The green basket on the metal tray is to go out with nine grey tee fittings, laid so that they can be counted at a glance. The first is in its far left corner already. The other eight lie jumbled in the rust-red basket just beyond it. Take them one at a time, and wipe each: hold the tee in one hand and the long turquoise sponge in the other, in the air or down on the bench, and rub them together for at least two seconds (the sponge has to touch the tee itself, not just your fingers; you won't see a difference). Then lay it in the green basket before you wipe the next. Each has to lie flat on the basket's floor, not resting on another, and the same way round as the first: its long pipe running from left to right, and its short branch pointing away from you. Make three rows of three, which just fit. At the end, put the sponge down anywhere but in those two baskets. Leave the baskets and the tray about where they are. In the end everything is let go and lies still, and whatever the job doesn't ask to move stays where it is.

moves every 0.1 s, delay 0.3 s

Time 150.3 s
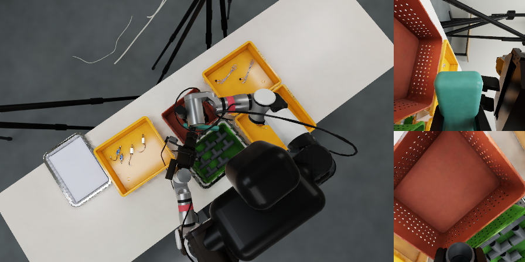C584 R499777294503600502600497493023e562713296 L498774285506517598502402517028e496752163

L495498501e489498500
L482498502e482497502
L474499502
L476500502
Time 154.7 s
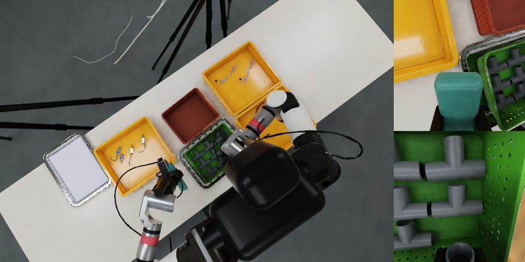C584 R547799258510599508578487562023e585724299 L472780228504588548591476535028e458715143

R500501502e494492505 L509528471480525507490
R500500503 L515531472482522504490
R500500503 L519533473483520502490
R500500503 L516525480491511501490
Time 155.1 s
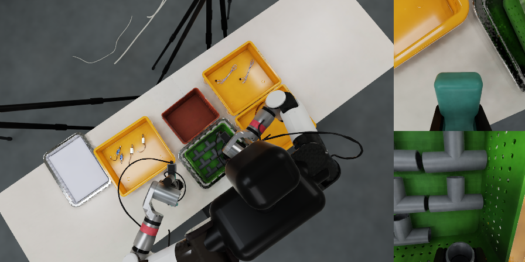C584 R549799257510599508577487563023e585724299 L472790214502598518600498503028e453715151

R500501503 L512517487498502500490
R500501503 L506509492
R500501503e498495503 L503503496
R501501503e498495503
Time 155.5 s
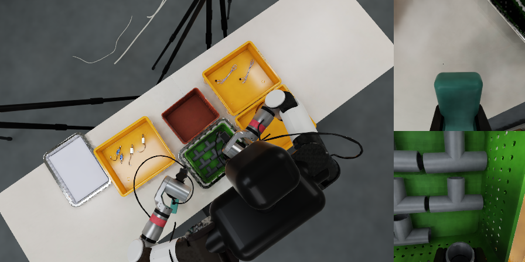C584 R549799257510599508577487563023e584723300 L478801205500600500598500481028e455723157

R501500504
R500500503
R500500502
R500500502
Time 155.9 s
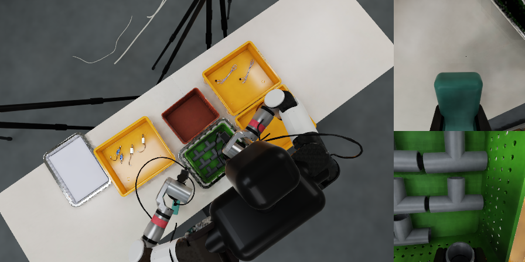C584 R549799257510599508577487563023e582723300 L479803204500600500598500481028e456724156

R500500502
R500501502
R500501502
R500500502
R500500502
R500500502
R500501502
R500501502
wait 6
R501510502506500492506 L500511500
R502521504512500485500 L500521500
R500528501510499486500 L501528499
R501532501508499489500 L501531499
R500524497505500494500e480506482 L501523499
R498514492e485501490 L501514499
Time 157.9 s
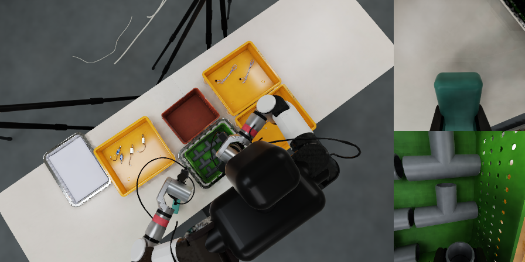C584 R549806259522596519574471560023e576726295 L479808204500600500598500482028e458726156

R498506495 L500507500
R501504497 L500504500
R501502498
R501501498
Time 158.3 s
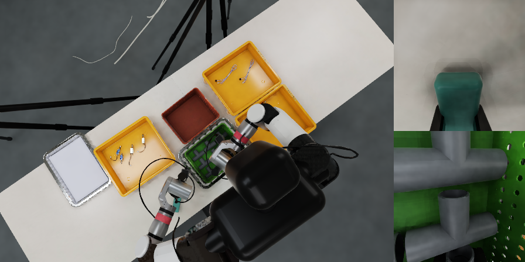C584 R549814259529592525572462558023e568729288 L479817204500600500598500482028e460730157

R501500498
R501500498
hold
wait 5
R500500500499500500514 L500500501500501500516
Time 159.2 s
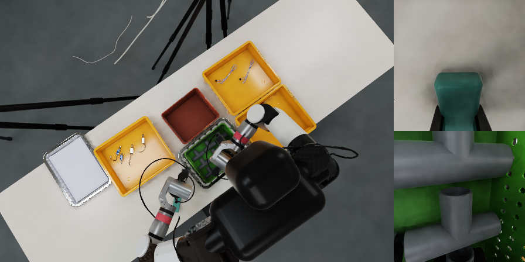C584 R549815258529592525572462558023e568729288 L479817204500600500598500482028e461730157

R500500500499500500507 L500500501500501500516
L500500500500500500512
hold
hold
hold
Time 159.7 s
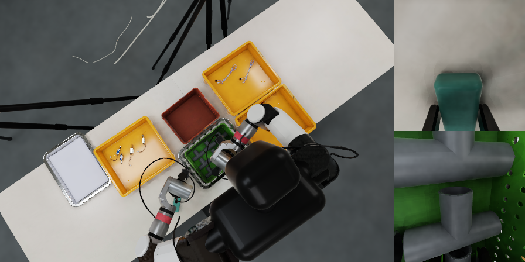C584 R549815258529593524572462559031e569729288 L479817204500600500598500481041e461730157

hold
R499493500
R500485500
R495469500499500502500 L500490500
R491457499498501504500 L500481500
R481454497495501509513e494470521 L499463500
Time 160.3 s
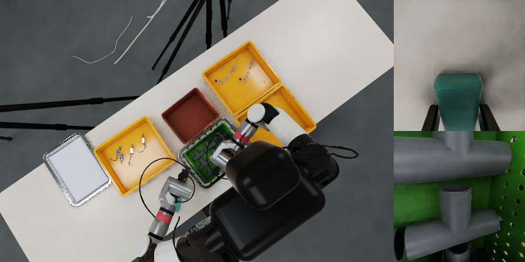C584 R549813258529593524572462559030e568728289 L479817204500600500598500481042e460730157

R475454496493501512513e496466522 L499448500
R469455496492502513507 L499457502
R467457493490503513500 L499472502
R468460493491502512500 L499487500
